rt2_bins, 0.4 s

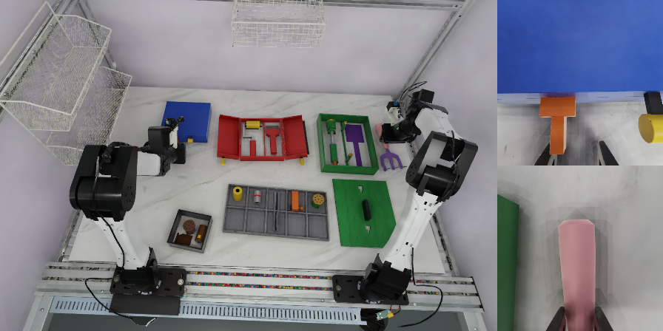R 518 -457 21, 33 5 -94, 9 -100 -2, 22. L 441 300 15, 69 -3 -72, -3 -100 1, 31. Camera -110 45 853, 51 0 -86, 3 -100 2

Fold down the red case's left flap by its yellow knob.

0 123 146 161 127 125 111 255 109 107 156 126 123 139 169
